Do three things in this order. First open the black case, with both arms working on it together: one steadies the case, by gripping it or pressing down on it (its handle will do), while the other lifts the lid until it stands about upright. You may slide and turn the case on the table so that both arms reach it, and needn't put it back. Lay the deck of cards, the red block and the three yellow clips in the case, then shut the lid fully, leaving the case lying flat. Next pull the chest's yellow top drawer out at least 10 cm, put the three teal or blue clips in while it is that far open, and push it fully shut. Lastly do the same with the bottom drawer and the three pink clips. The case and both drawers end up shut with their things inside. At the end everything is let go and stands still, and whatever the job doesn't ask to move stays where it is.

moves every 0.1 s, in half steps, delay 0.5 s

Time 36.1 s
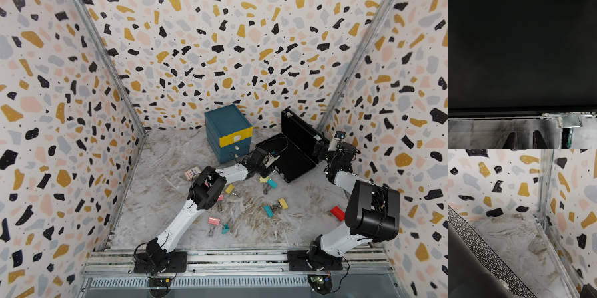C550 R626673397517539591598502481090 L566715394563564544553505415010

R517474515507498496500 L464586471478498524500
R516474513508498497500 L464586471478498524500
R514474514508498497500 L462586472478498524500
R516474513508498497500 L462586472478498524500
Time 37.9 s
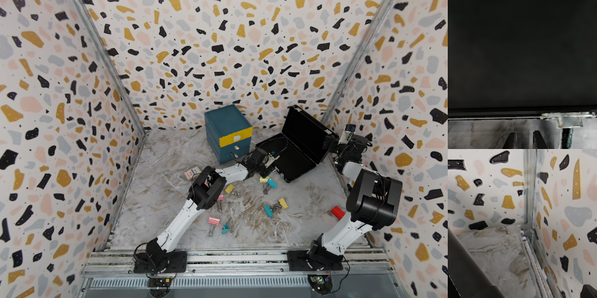C550 R638671405518537591598501480090 L566715394563564544553505415010

R500494500 L464586471478498524500
R500494500 L464586471478498524500
R500496500 L462586472478498524500
L462586472478498524500
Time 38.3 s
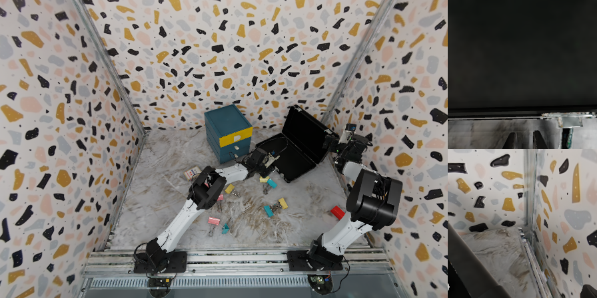C550 R638670405518536591598501480090 L566715394563564544553505415010

R496492486503500498500 L473560477483498518540
R492488474 L480536484489500512540
R487492456 L487498480489502509540
R482500440 L492458477492504506536
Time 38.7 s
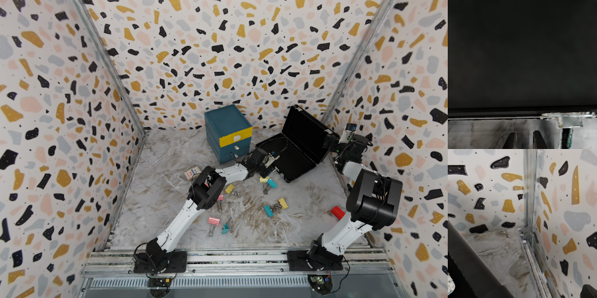C550 R638670405518536592598501480090 L566715394563564544553505415010

R476524417494504502500 L483404471490504507527
R472552403486508504500 L473354470490500507510
R447612362464516514500 L447308475497500502500
R424674332442522524500 L436258487509498489500
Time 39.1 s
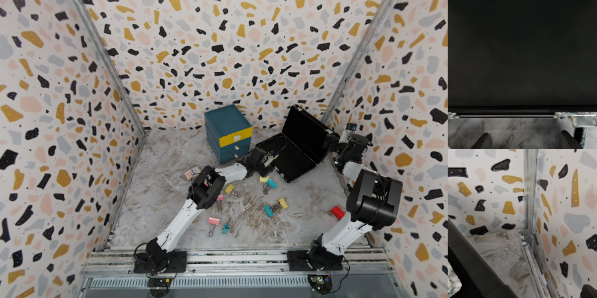C550 R638668405518534592598500481090 L565715396562564545554506416054

R433718305418534535500 L409276493514498486500
R450738294403542545500 L386324491516498487500
R474736294398548549500 L364400475506500498500
R481740287396550552500 L352454461497502507500
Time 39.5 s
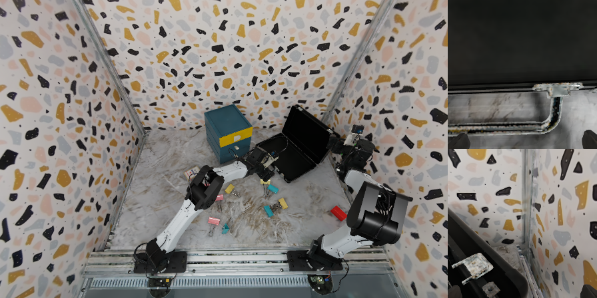C550 R635658394521522595598498479090 L561714389556574537552503414085

R480732281394550554500 L349472456494504509500
R474722273395552555500 L349464461496506508500
R477704273402554555500 L351452471499506506500
R475694274407554555500 L353452480502506506500
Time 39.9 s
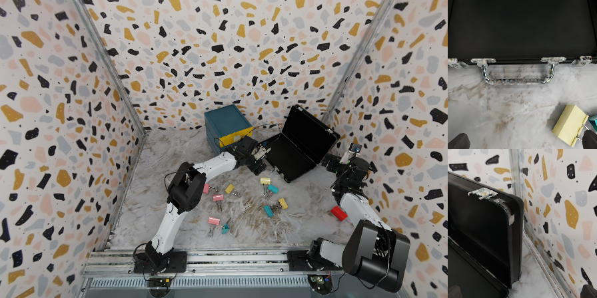C550 R628667371532537587593504464090 L544694385553576537554503416085

R475670310421544547500 L351458488500506507500
R472644348434532541500 L350468494499508510500
R465618389447516533500 L350472506499508510500
R461600416454506525500 L352472512502510511500
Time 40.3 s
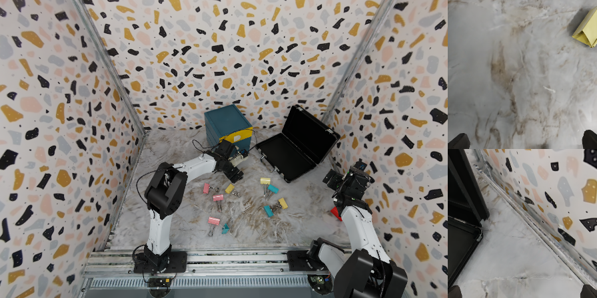C550 R628681349540563567581510442090 L514703376541588526556498417085

R457594428458500523500 L361468525506510508500
R455594429458498523500 L367470535508510509500
R455594429458498523500 L403466550514510507500
R455594429458498523500 L432466560519508504500
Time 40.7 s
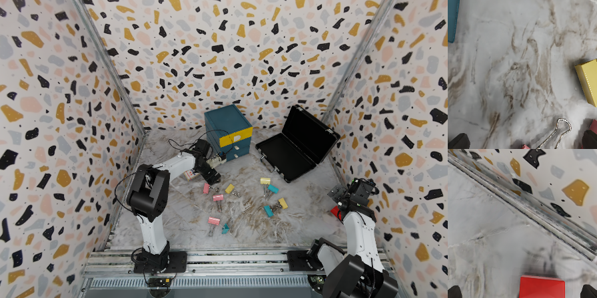C550 R632691332543578546563510423090 L485707372531593518558496419085

R455594429457498522500 L468462550520508501500
R455594429457498522500 L492458542519506499500
R459584434459498522500 L503456537519506499500
R466562446466498518500 L503456537518502498500
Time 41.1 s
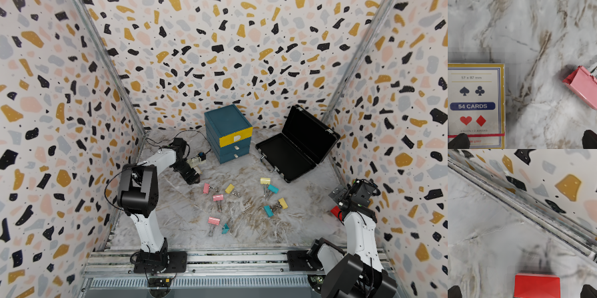C550 R632691331543578545562511422090 L460709372525596511559495419085

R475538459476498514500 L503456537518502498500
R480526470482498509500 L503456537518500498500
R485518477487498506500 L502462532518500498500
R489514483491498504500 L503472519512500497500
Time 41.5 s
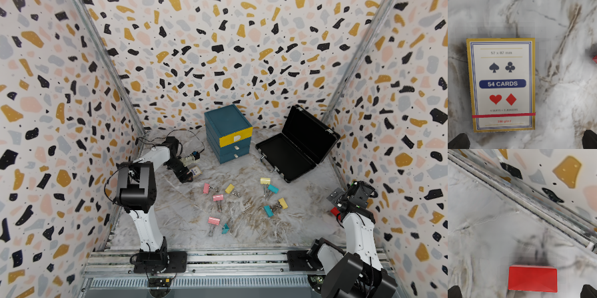C550 R630696328541582540561508421090 L454710375523597511557496418085

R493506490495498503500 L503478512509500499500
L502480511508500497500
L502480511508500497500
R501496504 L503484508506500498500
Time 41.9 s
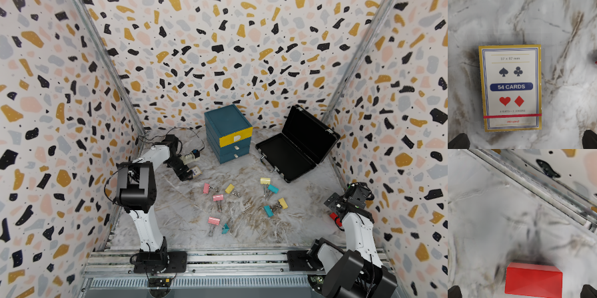C550 R628701324537587533561504421090 L454708377523596514556498417085

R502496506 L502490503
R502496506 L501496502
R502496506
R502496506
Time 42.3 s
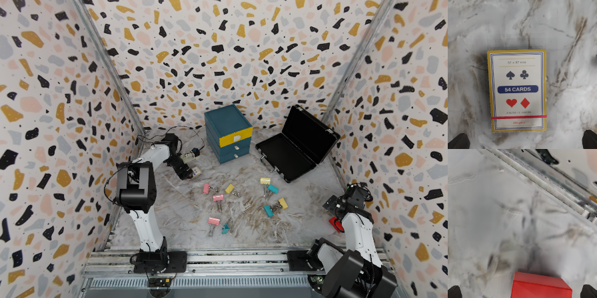C550 R627703321535589529561501421090 L454706379523596516556500417085

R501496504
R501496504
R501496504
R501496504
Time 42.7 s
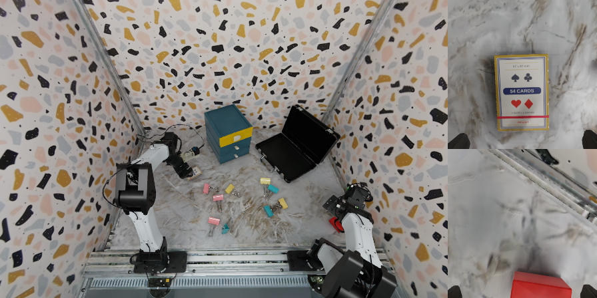C550 R626703321535589529562501421090 L454704380524595519556502417085

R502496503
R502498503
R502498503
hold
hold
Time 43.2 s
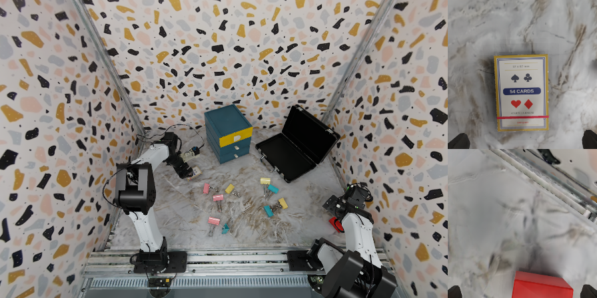C550 R626703321534589529562502421090 L454704380524595519556502417085

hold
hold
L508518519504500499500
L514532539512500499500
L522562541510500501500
